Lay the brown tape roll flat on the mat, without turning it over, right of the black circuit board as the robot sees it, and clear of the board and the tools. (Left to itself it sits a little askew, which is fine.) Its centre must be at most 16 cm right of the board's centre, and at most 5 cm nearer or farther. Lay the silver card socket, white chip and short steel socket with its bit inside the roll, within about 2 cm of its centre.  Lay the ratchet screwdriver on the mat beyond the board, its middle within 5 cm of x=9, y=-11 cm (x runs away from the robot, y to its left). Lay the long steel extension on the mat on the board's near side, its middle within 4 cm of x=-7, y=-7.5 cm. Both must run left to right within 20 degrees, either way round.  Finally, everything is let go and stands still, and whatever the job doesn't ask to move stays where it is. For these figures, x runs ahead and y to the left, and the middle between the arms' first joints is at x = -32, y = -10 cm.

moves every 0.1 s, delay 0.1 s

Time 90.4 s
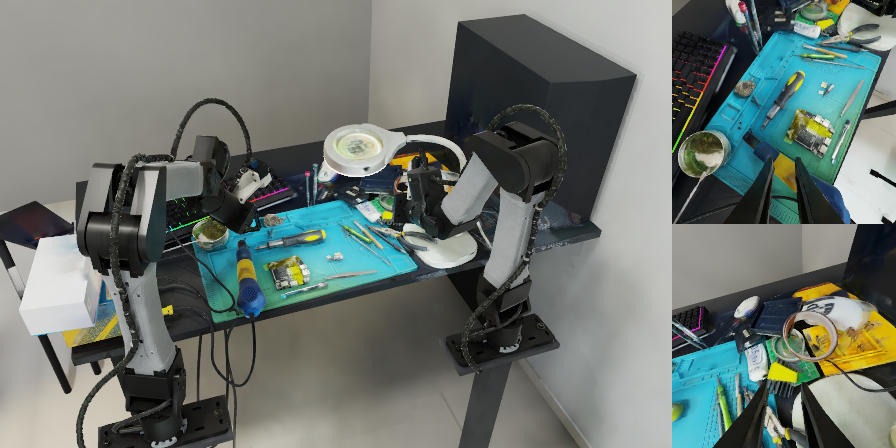C537 R537686528480541589598516514035 L455676489540577549577500436023

R499491519504501501500
R499490518504501501500
R499492516504501501500
R499493515504501501500
R500493515504501501500
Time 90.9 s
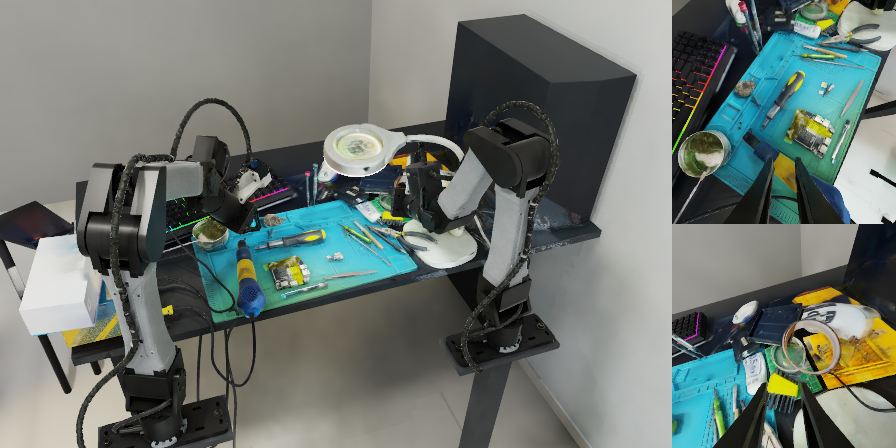C537 R537686533481540590598517513035 L455676489540577549577500436023

R500491515504501501500
R499490512504501501500
R499491509504501501500
R499493507504500500500
R499494506503500500500
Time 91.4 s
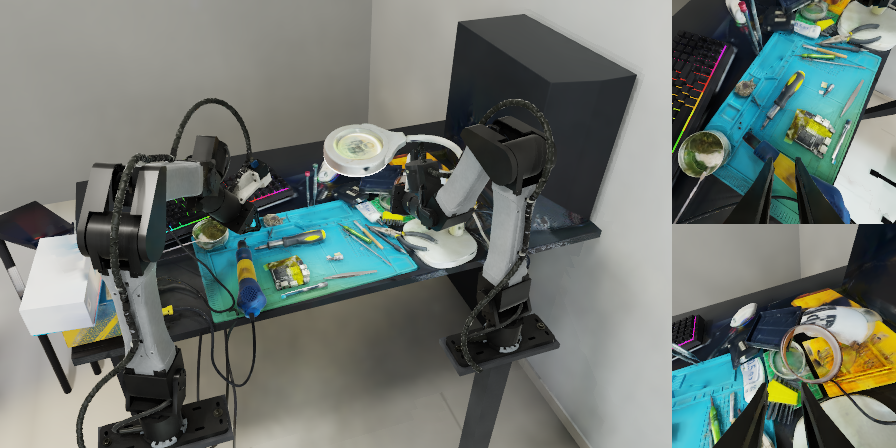C537 R537686535482540590598517512035 L455676489540577549577500436023

R499493506503500501500
R499493506504500501500
R499493506503500501500
R500495505
R500496503
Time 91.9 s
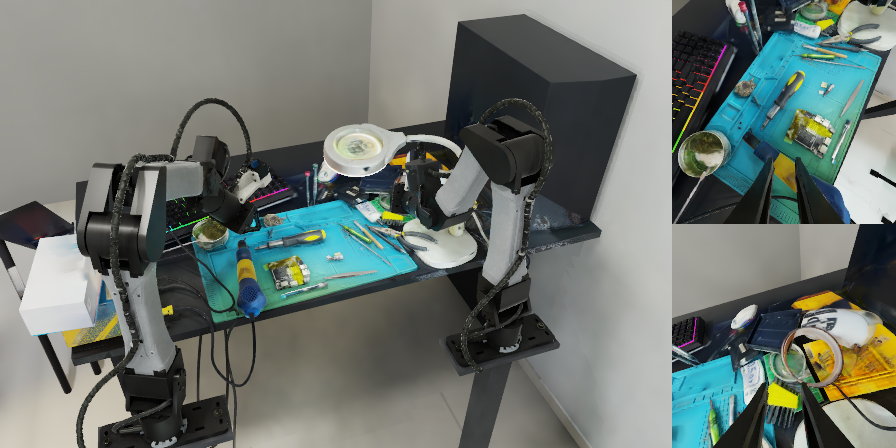C537 R537685537482538591598517513035 L455676489540578549577500436023

R500498501
hold
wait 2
R499510500496499498500
R499520501492498495500
R498524512490498495500
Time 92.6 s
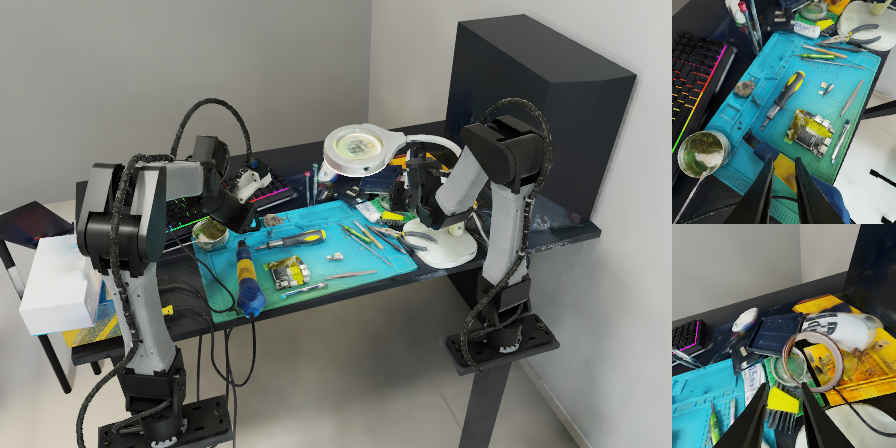C537 R537685537481537591598517513035 L455676489540577549577500436023

R499525518489499494500
R499522520490499495500
R500518510491499496500
R499512506493499498500
R499509505495500498500
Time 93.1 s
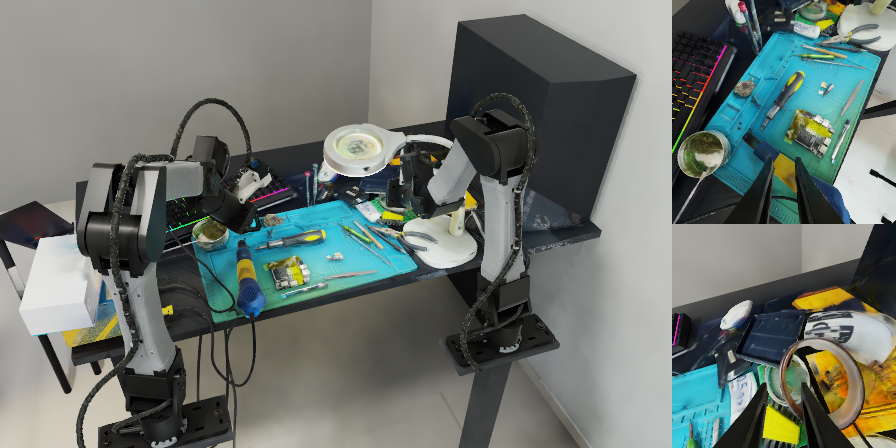C537 R536690545482545587598514513035 L455676489540577549577500436023

R499506508497500499500
R499506507497500499500
R500505505
R500504505
R500504505498500500500
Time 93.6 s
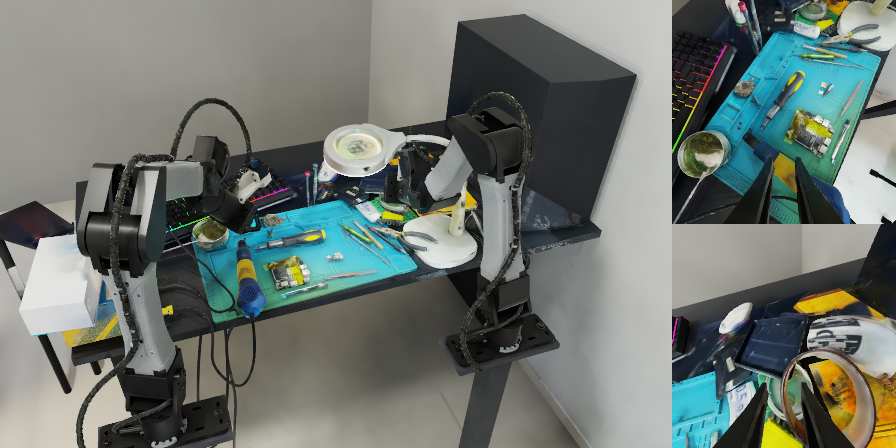C537 R534689549481544588598515513035 L455676489540577549577500436023

R500505505
R501507502
R500505501
R500505500
R501505499
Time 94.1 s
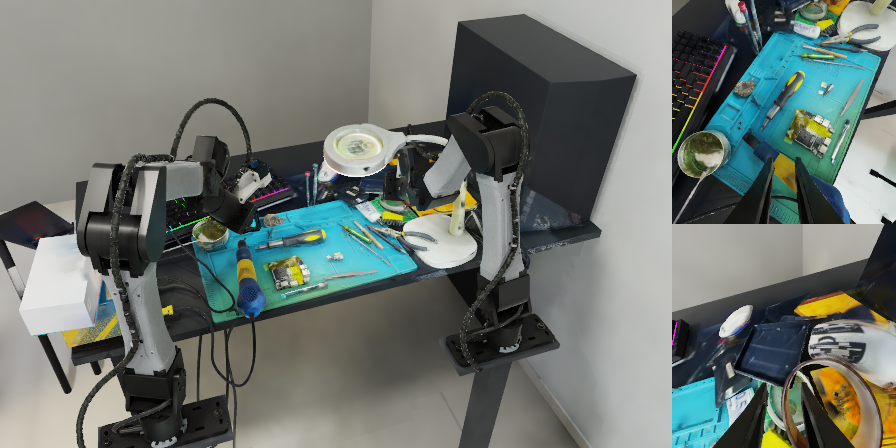C537 R534689551481544588598515513035 L455676489540577549577500436023

R501506498
R501506498497500499500
R501506498
R501504499
R501503499
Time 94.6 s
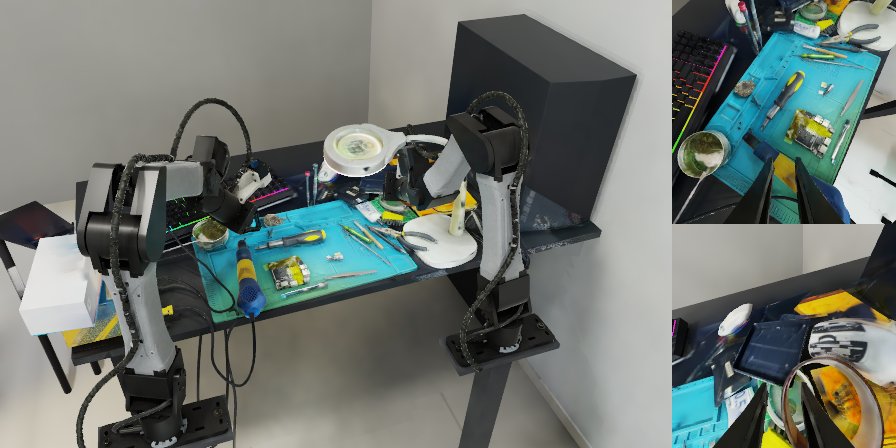C537 R534689551481546587598515513035 L455676489540577549577500436023

hold
hold
hold
hold
R500499500500500500464
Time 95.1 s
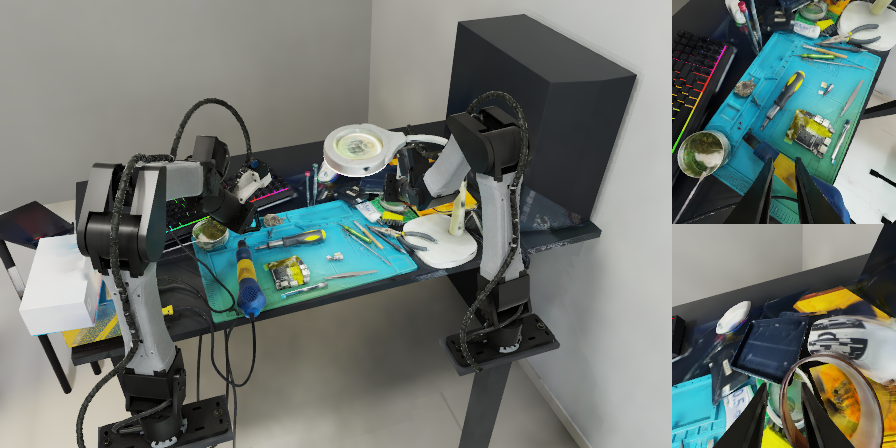C537 R534690551482547586598515513035 L455676489540577549577500436023

R500499500500500500464
R500499500500500500486
R500501499500501500492
R500501499500501500492
R500501499500500500492
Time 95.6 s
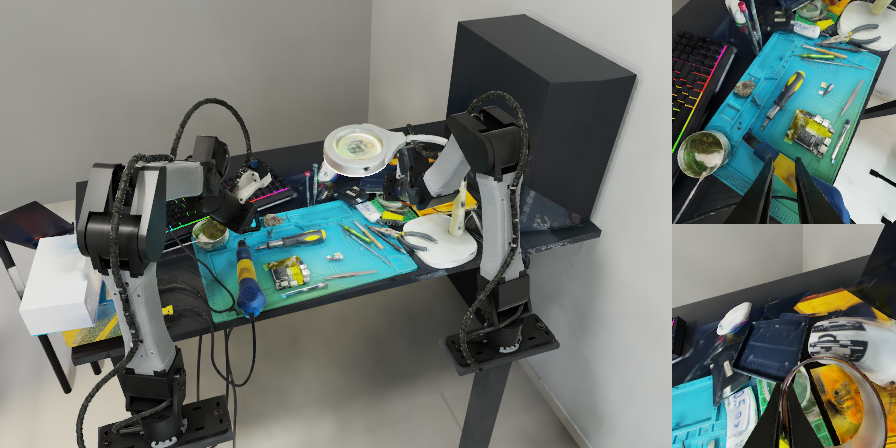C537 R534690551481546587598515513008 L455676489540577549577500436023

hold
hold
hold
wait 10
R501502499
R501502499
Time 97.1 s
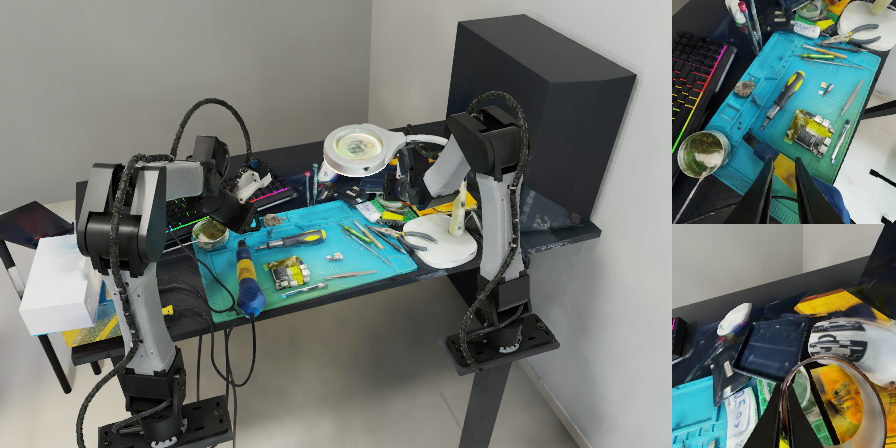C537 R534689551481546587598515513008 L455676489540577549577500436023

hold
hold
R500502499
hold
hold
R501502500
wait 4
R505480502504504500492
R509457505509507500492
R500438499517506501492
R491421495526505503493
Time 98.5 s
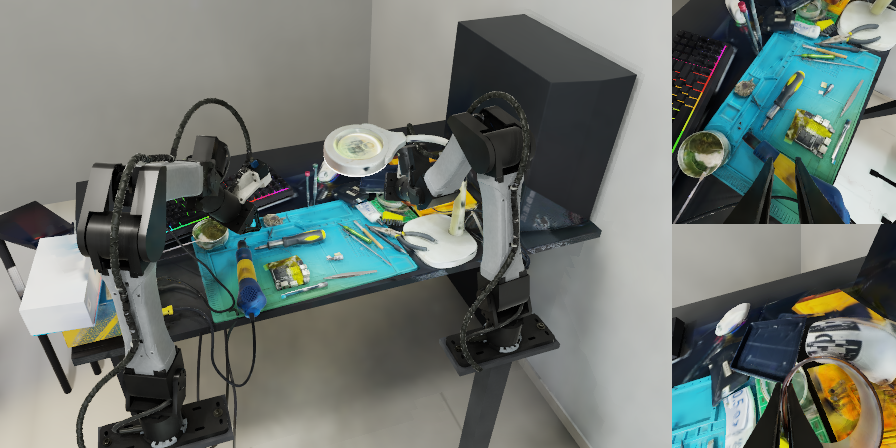C537 R536686551485544588599513510007 L455676489540577549577500436023

R487426491529505503493
R488437490529505503493
R494461486525509500493
R497477481523511497493
R498480487519510498493
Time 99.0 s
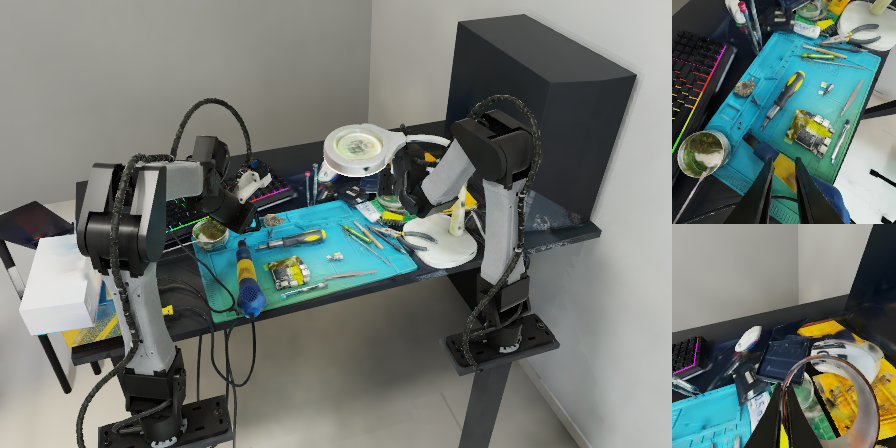C537 R531676544487526596599509511007 L455676489540577549577500436023

R495486484513507499493
R492484481510505500493
R485489473508502500493
R486489478507501500493
R489487476505503502493
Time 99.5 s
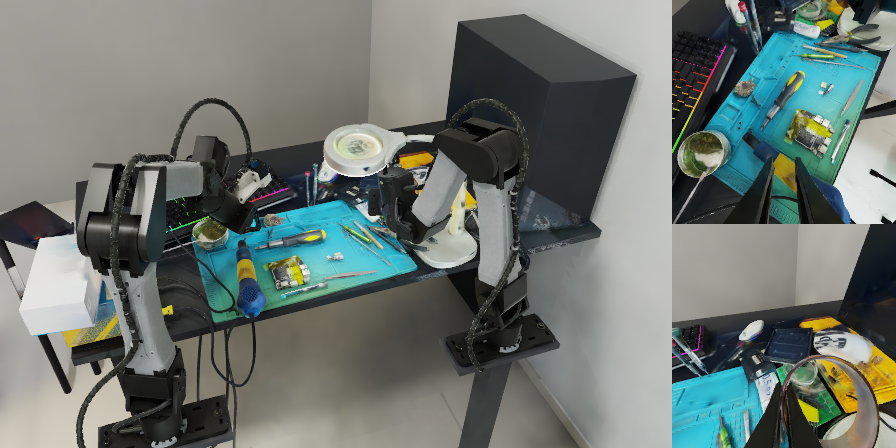C537 R525681533489522597599501511007 L455676489540577549577500436023

R492484472503505503493
R493483475503505503493
R492485474501504503493
R491491473499504502493
R487498466496503501493
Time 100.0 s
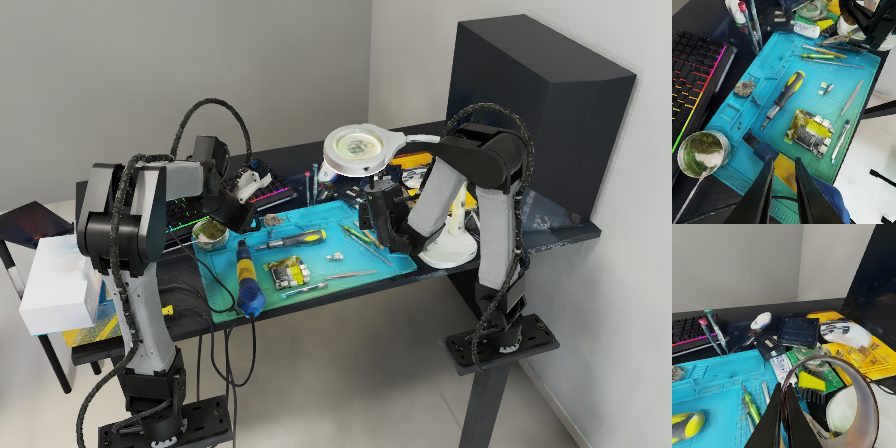C537 R520681523490524597599498511007 L455676489540577549577500436023

R491497474498503501493
R488491477498503503493
R483485478498503505493
R474479476498501507493
R469478474497500508493
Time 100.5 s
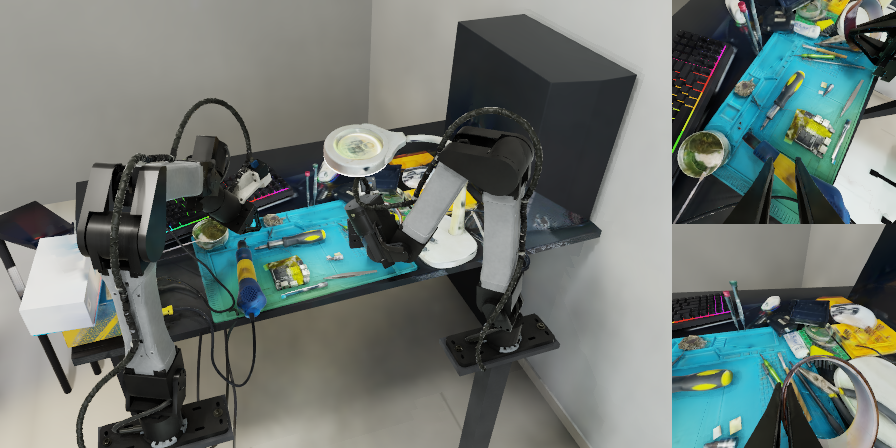C537 R511684509486533594599497516007 L455676489540577549577500436023

R472483473494501507493
R484487481495503505493
R483494482493501504493
R481500482490500504493
R473503479489498505493
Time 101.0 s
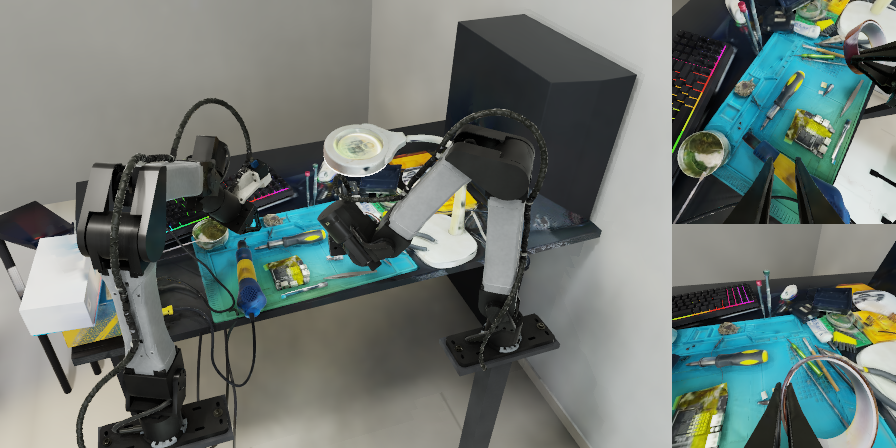C537 R502685500482542589598501519007 L455676489540577549577500436023

R462499482487494508493
R460497487487493510493
R462492492488493511493
R471495500487496509494
R481501507485498506494
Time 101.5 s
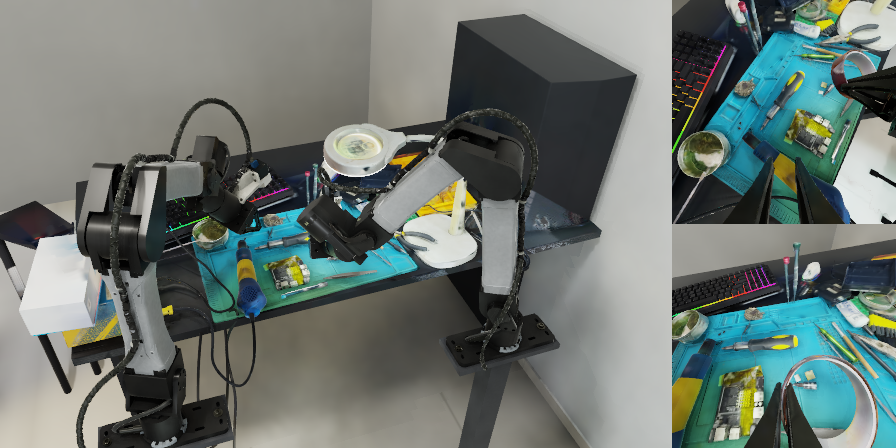C537 R489686495472554579596512526007 L455676489540577549577500436023

R489504509487499504494
R494505507490500502494
R493504501494499502494
R491502500496499502494
R491499501498500502494
